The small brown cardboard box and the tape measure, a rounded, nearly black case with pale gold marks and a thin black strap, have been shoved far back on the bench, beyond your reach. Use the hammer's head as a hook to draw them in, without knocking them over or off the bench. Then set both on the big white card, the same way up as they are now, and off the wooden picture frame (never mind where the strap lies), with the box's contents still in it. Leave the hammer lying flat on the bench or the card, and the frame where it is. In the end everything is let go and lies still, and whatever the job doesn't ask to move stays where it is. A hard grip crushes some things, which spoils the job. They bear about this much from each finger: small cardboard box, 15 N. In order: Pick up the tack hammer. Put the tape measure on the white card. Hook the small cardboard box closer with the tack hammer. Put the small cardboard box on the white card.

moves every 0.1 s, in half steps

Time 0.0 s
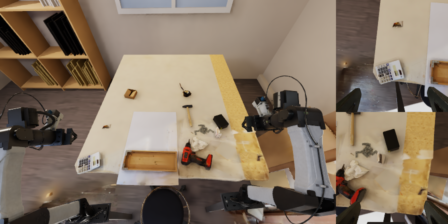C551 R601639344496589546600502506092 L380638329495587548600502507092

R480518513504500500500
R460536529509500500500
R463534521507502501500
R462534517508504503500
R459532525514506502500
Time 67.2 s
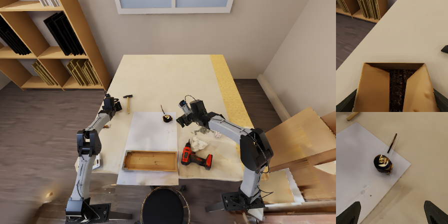C551 R521680388452567556576500565091 L384708439468555577593502538088

L499454503506500499509
L501412506513500499500
L516380502517504499500
L532348499523506498500
L530358500523506498500
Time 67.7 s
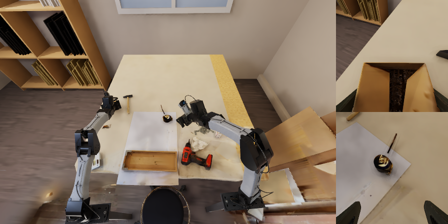C551 R521680388452567556576500565091 L384700438468552579593500538088

L552384488519510498500
L576428473509514500500
L596460460500518500500
L604468458500520500500
L599460458502520499500
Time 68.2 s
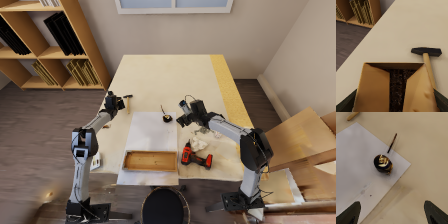C551 R521680388452567556576500565091 L397695432474552582595500530088

L593448459504520500500
L562442472508514499500
L562444472508514499500
L570450466505516498500
L583458456502518499500
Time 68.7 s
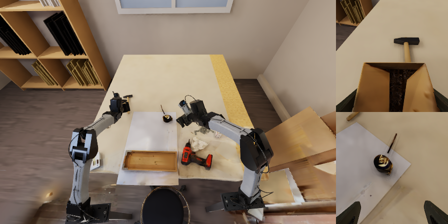C551 R521680388452567556576500565091 L409693426480553582597501523088

L571456468504516498500
L576452468505516498500
L576454464505516498500
L580456458504516498500
L565456469505514498500
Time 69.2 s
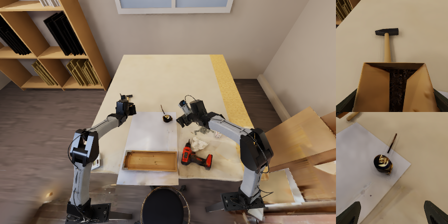C551 R521680388452567556576500565091 L423693419488555583599502514088

L568456465505514498500
L570460460505514498500
L576460455504516498500
L587472455504518498500
L587482455504516498500
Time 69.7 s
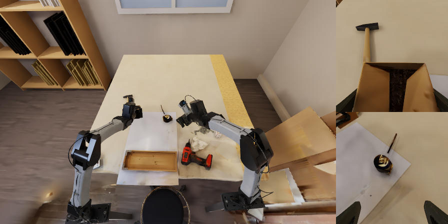C551 R521680388452567556576500565091 L438693412495556583600502504088

L568488461504512498500
L547506468504508498500
L533514476505506498500
L520512482
L513522485
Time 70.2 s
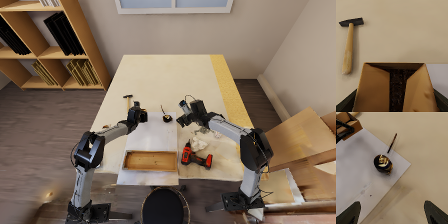C551 R521680388452567556576500565091 L446697409501555584600502498088

L511530486
L510540487
L507544486
L507550486495500502500
L504552485495500502500
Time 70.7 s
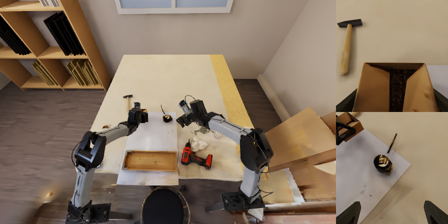C551 R521680388452567556576500565092 L447698409501552585600501498088

L504554485495500502500
L504554485493500503500
L504552485493500503500
L506550484495500502500
L507542486
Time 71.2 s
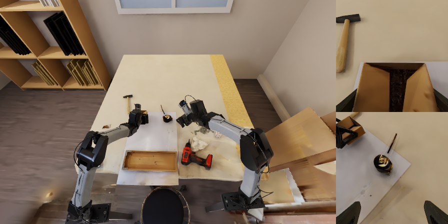C551 R521680388452567556576500565092 L447702409501553585600501498088

L504538485
L504534485
L504532485
L504532485
L504532485
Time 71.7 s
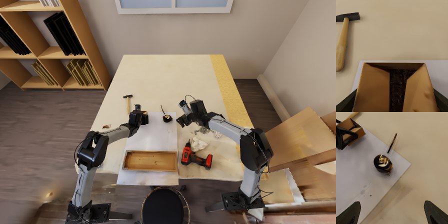C551 R521680388452567556576500565092 L447704408501553585600501498088

L505528487
L503518492
L501506497
hold
hold
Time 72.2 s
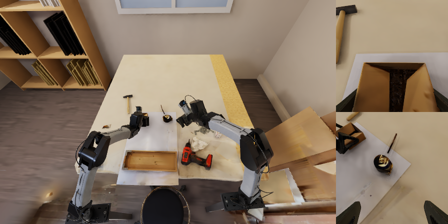C551 R521680388452567556576500565092 L448707407501555584600502498088

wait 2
L498498501499500498514
L498496501
L502458504507500497500
L502420505513502494500
L496388500516502491500
